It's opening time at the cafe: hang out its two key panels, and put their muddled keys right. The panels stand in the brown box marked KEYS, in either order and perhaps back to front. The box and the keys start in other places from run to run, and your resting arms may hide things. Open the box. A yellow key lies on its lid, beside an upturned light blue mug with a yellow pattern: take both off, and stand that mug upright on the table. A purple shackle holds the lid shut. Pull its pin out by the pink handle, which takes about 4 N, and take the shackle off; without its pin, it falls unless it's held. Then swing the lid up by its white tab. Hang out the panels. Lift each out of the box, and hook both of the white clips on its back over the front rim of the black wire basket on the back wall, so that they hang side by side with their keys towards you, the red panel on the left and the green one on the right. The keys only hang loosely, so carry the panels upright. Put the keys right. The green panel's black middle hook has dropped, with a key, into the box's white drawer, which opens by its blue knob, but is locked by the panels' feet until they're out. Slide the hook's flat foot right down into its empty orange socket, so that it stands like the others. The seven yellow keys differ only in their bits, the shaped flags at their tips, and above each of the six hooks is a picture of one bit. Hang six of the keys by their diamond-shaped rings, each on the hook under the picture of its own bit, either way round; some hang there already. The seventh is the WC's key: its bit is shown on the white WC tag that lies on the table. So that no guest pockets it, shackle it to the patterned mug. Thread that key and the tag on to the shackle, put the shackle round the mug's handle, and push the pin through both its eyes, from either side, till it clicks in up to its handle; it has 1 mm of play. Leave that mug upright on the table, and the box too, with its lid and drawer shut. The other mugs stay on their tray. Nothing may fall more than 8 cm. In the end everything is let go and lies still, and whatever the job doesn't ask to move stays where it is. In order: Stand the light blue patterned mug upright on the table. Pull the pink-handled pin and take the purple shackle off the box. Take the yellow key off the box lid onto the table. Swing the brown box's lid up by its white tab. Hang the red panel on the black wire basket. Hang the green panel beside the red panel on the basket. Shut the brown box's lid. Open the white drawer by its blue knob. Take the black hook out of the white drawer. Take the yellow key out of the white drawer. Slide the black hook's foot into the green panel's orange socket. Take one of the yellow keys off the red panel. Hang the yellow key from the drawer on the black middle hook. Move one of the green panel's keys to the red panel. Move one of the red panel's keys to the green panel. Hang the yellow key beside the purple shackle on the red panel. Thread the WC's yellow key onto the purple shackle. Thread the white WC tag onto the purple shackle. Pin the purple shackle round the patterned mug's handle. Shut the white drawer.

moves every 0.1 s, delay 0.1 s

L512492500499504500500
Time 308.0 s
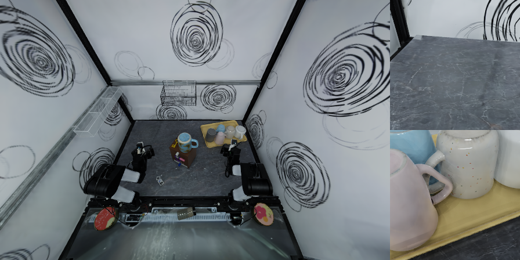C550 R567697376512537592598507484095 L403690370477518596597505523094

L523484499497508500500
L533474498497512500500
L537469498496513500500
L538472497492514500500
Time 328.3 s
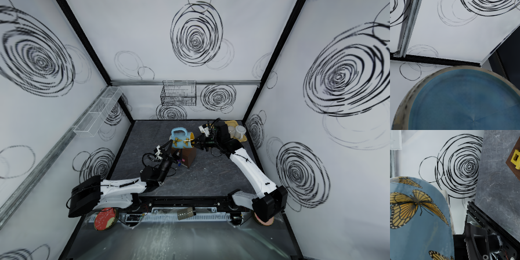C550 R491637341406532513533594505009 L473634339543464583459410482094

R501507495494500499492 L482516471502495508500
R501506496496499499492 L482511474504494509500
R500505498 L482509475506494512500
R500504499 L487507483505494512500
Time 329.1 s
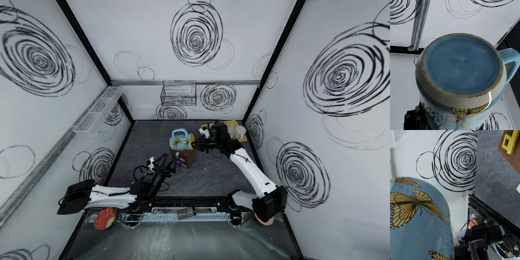C550 R492640339407535510535594499009 L466641325545466583466408481094

R523513495519497485492 L500503500503497508500
R526514493521496482492 L500503500503497507500
R528514493522495480492 L500503500502498506500
R531511494523493479492 L505502503504499511460
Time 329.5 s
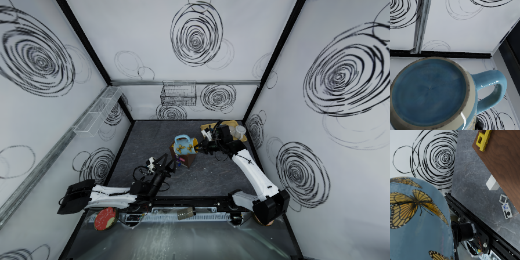C550 R498644337411544512545588512009 L466641325545467583471407478094

R532510494523492479492 L511501506505501517460
R534512493521490478492 L516500507506503522471
R534515492519489477492 L519498508507504525491
R535517494517488476492 L523496507507506526495
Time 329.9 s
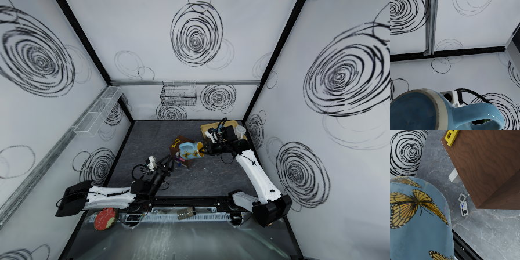C550 R508648336421558517560572534009 L467643327549471582488404474047

R535519495515486476492 L524498507506507528500
R533523499513485476492 L522499507505508528500
R531527503511484476492 L520499506505508528500
R527532510508483476492 L518500506505508528500
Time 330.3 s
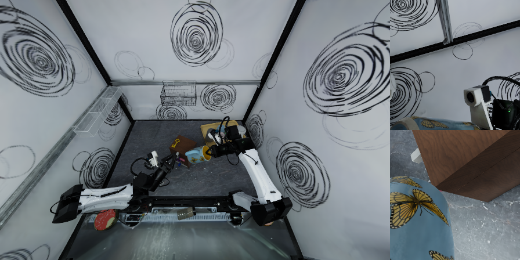C550 R516652335430569519567554550009 L472643329558480579509405469047

R525534515507482476492 L517500506504509528500
R521534521506481476492 L514499507504509528500
R520534524505481477492 L512498507504509527500
R518533526505480477492 L510498507504509526500
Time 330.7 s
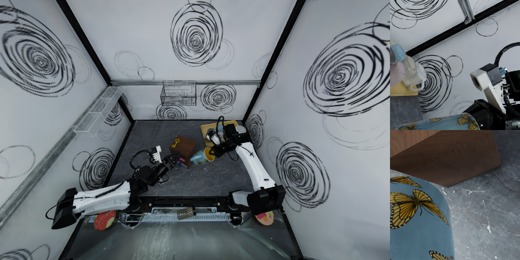C550 R522662341443581515567535566009 L476643332566494575533413464047

R517533527504480478492 L509499507503509526500
R517532528504479478492 L508500508502510526500
R517532529504479478492 L506500509502510526500
R518531529503478478492 L504500509502510526500
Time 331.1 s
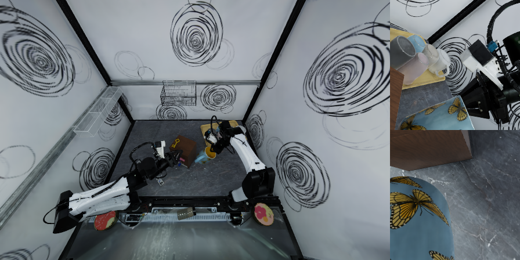C550 R526673353458590511557517581009 L478644336571513570554427458047

R519531528502478478492 L503500509502511526500
R518531527502478478492 L501499510501511525500
R518531525501478478492 L499499511501511525500
R516528520499479479492 L498499511500512524500
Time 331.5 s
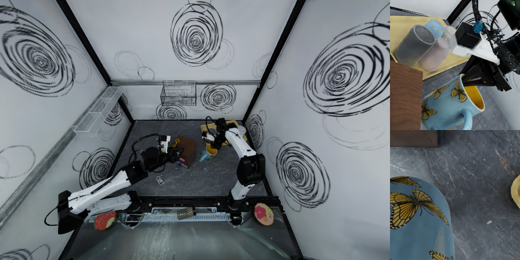C550 R530681363470595510544504590008 L479645340571529564566441453047

R514525516498481481492 L497500512500513524500
R511517506497487485492 L496501513499513524500
R510511497496492488492 L494501512499513524500
R509506491495495491492 L493501513498514523500
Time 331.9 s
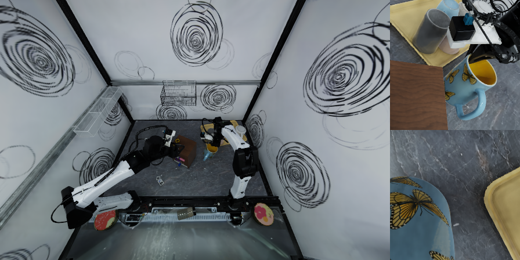C550 R531687371480597510529496596008 L478646346568547557573459446047

R508505490494497492492 L490501513498514523500
R507505488493498492492 L488502515497515523500
R507505489493499493492 L488503514497515523500
R506505489493499494492 L486504514496516522500
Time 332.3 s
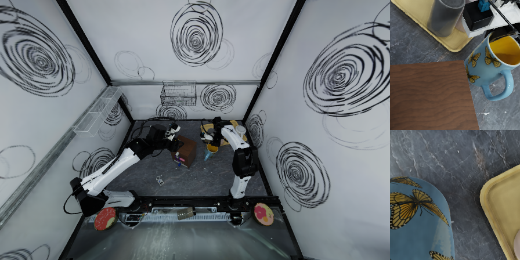C550 R532687372483598511526494596008 L476647354560565546574478436047

R506506488493499495492 L484505514495516522500
R505505489494500497492 L481506514494516521500
R503502492496500498492 L480507513494516521500
R501500496 L483506505495512515500
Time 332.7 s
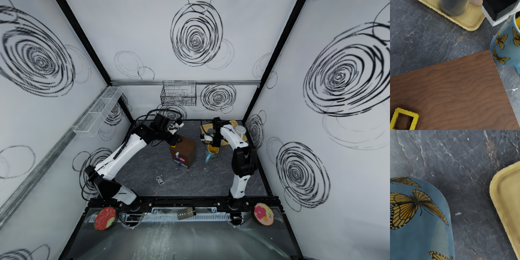C550 R533688370487599506526498597008 L474648361551577538568490427047

L484505502495511513500
L484504501494510512500
L485501506495508510500
L485503505495507509500
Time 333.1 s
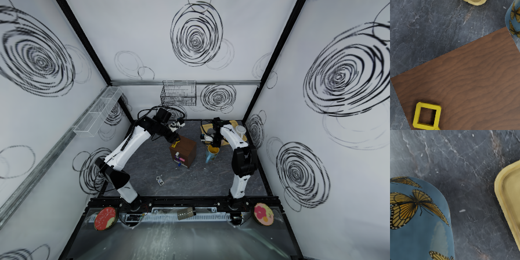C550 R534688369487599505526499597008 L471650365543585529558498419047

L487504499495504507500
L489501499496503505500
L489500501497503505500
L488500505497502506500
